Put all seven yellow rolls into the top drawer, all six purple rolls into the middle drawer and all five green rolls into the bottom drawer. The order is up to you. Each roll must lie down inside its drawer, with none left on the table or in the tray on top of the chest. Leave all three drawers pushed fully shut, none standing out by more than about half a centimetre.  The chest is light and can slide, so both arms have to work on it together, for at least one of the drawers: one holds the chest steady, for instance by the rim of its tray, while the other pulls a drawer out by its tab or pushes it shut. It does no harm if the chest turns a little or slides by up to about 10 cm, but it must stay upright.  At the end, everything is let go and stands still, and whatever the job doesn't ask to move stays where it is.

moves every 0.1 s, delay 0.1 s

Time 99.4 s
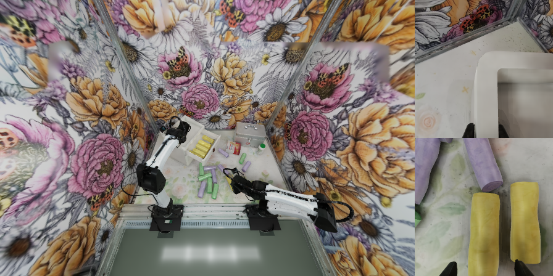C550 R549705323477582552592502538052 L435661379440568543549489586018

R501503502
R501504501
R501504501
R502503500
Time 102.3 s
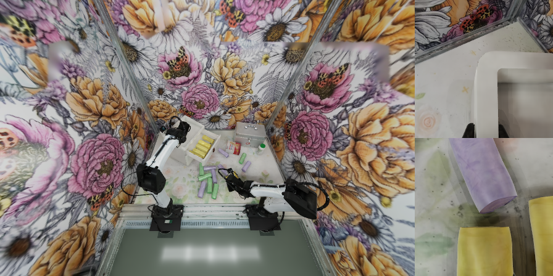C550 R546722331481581555594500534027 L435661379440568543549489586018

R496456503499496501490
R499449506498492500490
R501444508497489499490
R498434516497485500490
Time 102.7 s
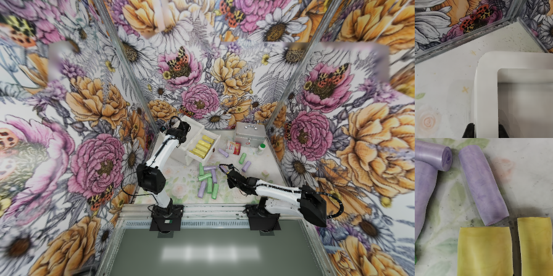C550 R544707334476579556593502536026 L435661379440568543549489586018

R493428520498481501490
R487428525499477501490
R482431527499474502490
R474437532500472502490
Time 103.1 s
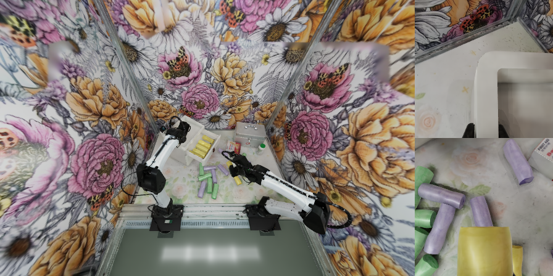C550 R542682344467576556589505546026 L435661379440568543549489586018

R469440535501471503490
R462444540503471505490
R458447543505471506490
R454455546506473507490
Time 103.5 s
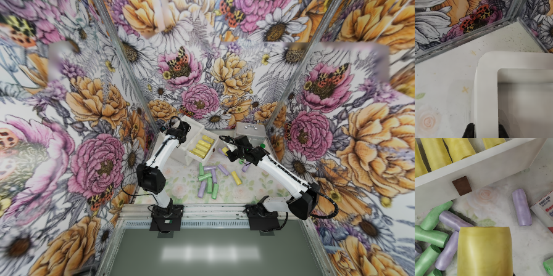C550 R533663360455574550577505563026 L435661379440568543549489586018

R451460548507474508490
R449468548507476508490
R449474549507478508490
R451483545507481507490
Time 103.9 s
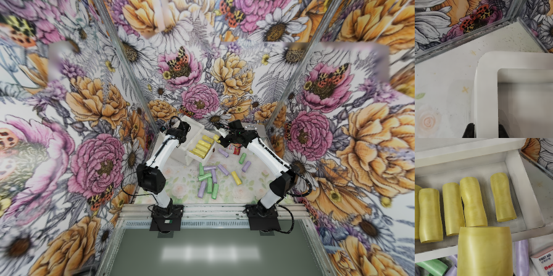C550 R518652378441568544563504578026 L435661379440568543549489586018

R454490542506483507490
R464499531505486506490
R471504522504488506490
R483501509502491505490
